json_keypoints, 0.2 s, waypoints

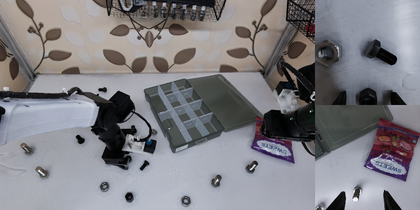R 296 -345 142, 40 -6 -91, -14 -99 0, 49. L 292 73 14, -6 -24 -97, -98 19 2, 56. Camera 10 -13 571, 68 -2 -74, -3 -100 0
{"right": {"points": [247.8, -338.1, 251.5, 300.9, -310.5, 141.8, 291.2, -379.3, 141.9]}, "left": {"points": [299.1, 101.4, 130.9, 254.7, 80.3, 15.1, 329.1, 66.0, 13.9]}}

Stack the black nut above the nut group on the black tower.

{"right": {"points": [248.2, -338.2, 251.8, 301.1, -310.6, 142.0, 291.4, -379.3, 142.0]}, "left": {"points": [299.1, 101.4, 130.9, 256.2, 80.0, 15.1, 327.6, 66.3, 13.9]}}
